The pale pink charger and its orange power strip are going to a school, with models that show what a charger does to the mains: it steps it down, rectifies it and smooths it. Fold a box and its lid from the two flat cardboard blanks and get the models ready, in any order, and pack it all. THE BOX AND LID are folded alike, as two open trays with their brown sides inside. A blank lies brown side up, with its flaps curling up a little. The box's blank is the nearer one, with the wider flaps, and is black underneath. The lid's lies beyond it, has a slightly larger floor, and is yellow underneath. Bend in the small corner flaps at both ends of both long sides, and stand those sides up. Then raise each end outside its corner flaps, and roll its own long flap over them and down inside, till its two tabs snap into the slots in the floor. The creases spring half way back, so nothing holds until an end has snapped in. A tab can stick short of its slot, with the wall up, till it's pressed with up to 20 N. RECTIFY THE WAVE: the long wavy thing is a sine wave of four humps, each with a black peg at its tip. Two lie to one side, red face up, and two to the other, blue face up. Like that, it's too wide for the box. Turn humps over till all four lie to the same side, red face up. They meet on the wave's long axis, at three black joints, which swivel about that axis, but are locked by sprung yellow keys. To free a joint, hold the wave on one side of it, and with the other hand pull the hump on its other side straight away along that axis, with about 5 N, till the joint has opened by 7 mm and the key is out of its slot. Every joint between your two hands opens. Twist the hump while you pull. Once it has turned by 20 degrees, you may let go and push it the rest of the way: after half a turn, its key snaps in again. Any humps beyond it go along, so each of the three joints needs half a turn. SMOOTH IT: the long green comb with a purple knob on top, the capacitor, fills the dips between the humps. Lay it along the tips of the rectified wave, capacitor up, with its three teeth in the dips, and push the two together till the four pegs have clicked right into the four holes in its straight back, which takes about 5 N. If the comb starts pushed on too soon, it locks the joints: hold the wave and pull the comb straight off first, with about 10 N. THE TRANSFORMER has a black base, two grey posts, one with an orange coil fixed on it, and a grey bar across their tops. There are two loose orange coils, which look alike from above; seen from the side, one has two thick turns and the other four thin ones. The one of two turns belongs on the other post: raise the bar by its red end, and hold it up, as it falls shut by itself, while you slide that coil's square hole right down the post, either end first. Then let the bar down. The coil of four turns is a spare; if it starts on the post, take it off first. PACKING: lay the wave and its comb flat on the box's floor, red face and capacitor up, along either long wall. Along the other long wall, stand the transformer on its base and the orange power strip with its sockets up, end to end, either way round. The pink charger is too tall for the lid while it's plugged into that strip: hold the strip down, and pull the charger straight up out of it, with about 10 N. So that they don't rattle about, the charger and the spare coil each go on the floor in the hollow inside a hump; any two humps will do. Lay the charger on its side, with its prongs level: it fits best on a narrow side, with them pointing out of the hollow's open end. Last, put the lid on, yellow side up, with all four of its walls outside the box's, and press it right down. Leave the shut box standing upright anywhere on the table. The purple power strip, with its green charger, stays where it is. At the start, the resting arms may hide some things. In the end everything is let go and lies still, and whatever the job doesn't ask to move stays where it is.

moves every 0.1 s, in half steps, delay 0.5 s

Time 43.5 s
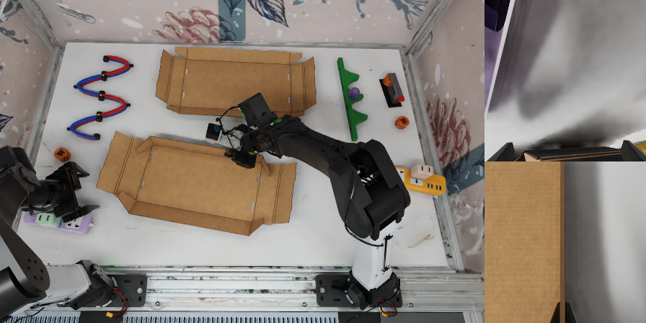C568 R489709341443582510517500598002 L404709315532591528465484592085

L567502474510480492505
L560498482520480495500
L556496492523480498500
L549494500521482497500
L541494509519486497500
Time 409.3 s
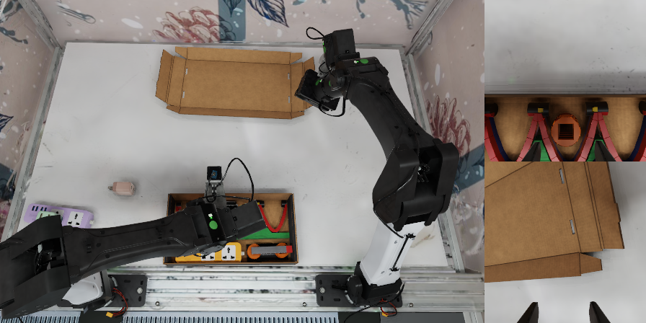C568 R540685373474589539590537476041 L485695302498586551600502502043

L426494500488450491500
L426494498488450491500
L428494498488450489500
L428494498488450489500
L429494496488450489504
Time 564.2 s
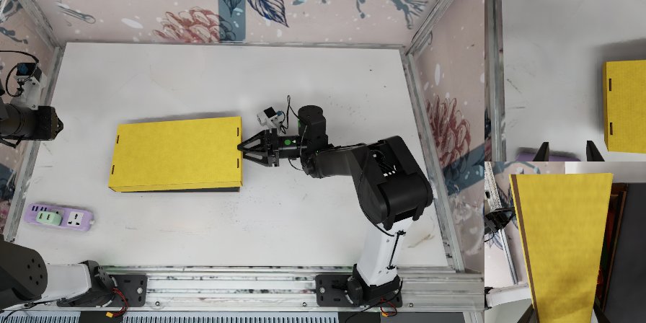C568 R498693337401515497515599500041 L396664339500591542600501498030

R510522494493498504500
R510522494493498504500
R510522494493498504500
R510522494493498504500
R510522494493498504500
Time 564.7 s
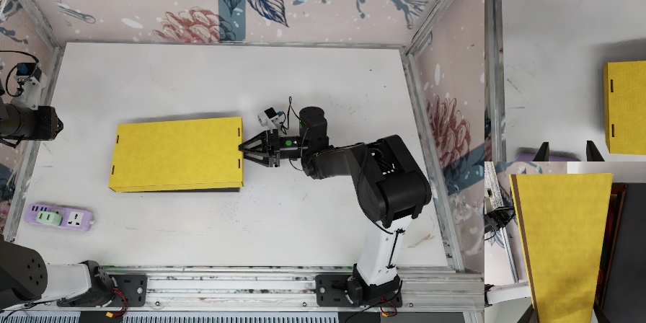C568 R499693337401513497513599500041 L396664339500591542600501498030

R507522496493498504500
R505522495493498504500
R503520495493498504500
R501518494493498504500
R499516496495496503500
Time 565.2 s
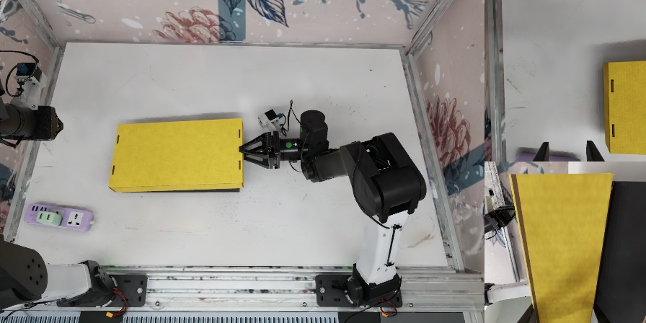C568 R499695337401511497511599501041 L396664339500591542600501498030

R499514496493496502500
R501514496494498500500
R501514496494498500500
R501514496494498500500
R501514496494498500500
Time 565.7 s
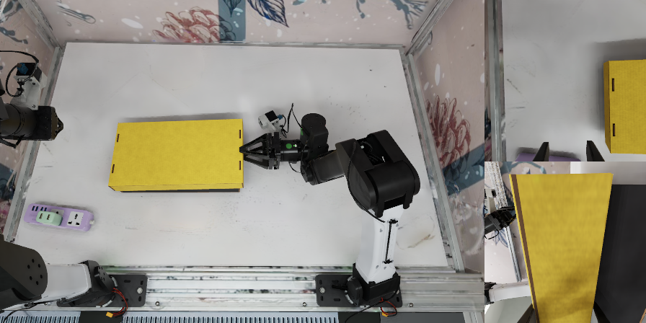C568 R499696337400508497508600501041 L396664339500591542600501498030

R503514497494498500500
R503514497
R503514497
R501514496
R501514496
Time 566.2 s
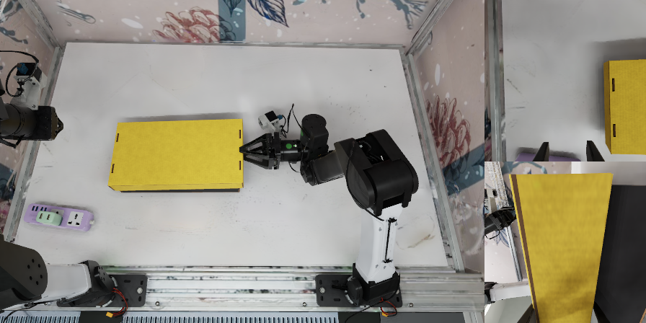C568 R499696337400508497508600501041 L396664339500591542600501498030

R501514496
R501512496
R501512496
R501512496
R501512496
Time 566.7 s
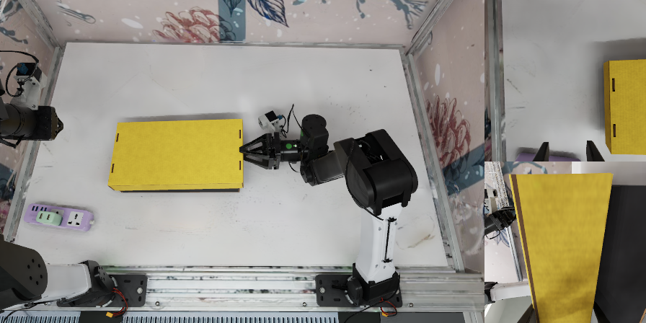C568 R499697337400508497508600500041 L396664339500591542600501498030

R501512496
R501510496
R501506496
R500506498
R500506498
R500504498
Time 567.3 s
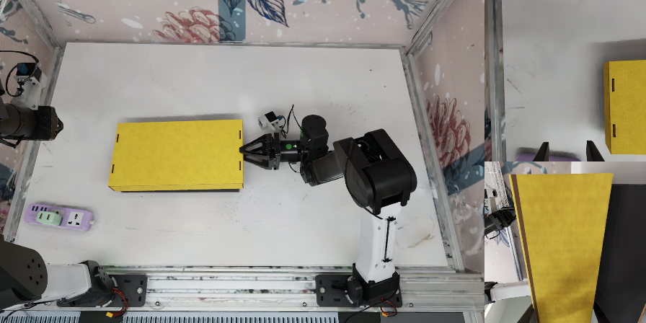C568 R499697337400507497507600500041 L396664339500591542600501498030

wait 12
R500500498496500499500
R500496498498500500500
R500490498500498500500
R501490496500498500514
R501488496500498500510
R507490496502498500506 L529508499500504500495
R513492499 L558516500500510502495
R518492501 L581524500500514502500
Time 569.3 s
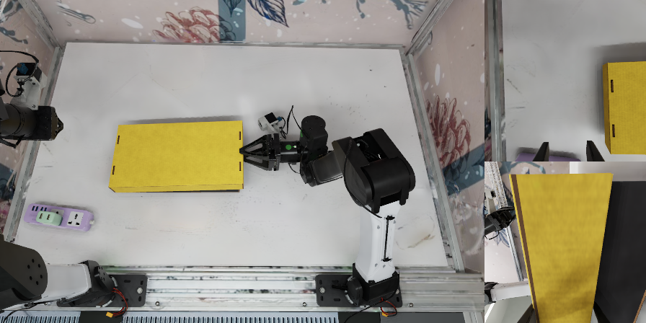C568 R499698337400508497508600498041 L396664339500591542600501498030

R524490504502504499500 L589522498501516502494
R526488505 L581516500503514503494
R526484505502502499500 L578516501503512503500
R520482503505502497500 L553510501503506503500
R522474510507502498500 L553514501501508502494
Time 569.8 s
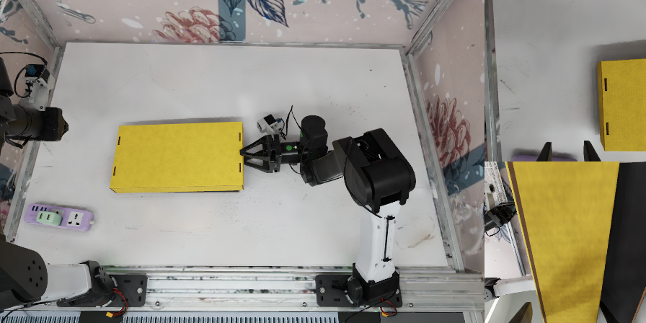C568 R500698335401507493507600496051 L401667339502592540600500494025

R527468515509504498500 L557518502501508504494
R531462523508504500500 L572528502499512504500
R526466521508506500500 L560526499497510503500
R526466521508506500500 L558528500498510501495
R528464522509506498500 L562532501497510503495
